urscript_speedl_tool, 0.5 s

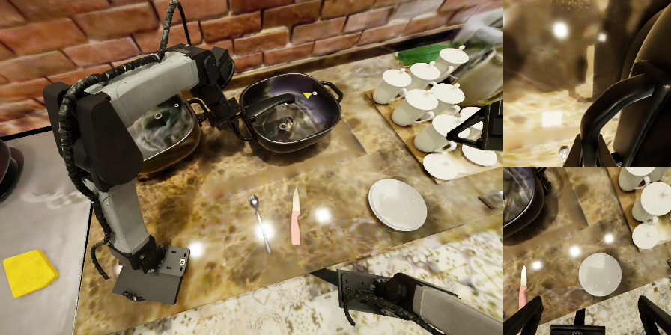R 374 256 170, 4 89 45, 99 1 -11, 93. L -81 457 367, 29 96 -2, 88 -26 41, 14. Camera 567, -5 90 44, 100 6 0

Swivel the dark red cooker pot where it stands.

speedl(in_tool([0.000, 0.000, 0.000, 0.00, 0.00, 0.00]), a=5) # right
rq_move(0) # right
speedl(in_tool([0.037, 0.001, -0.001, 0.02, -0.06, 0.17]), a=5) # left
rq_move(255) # left
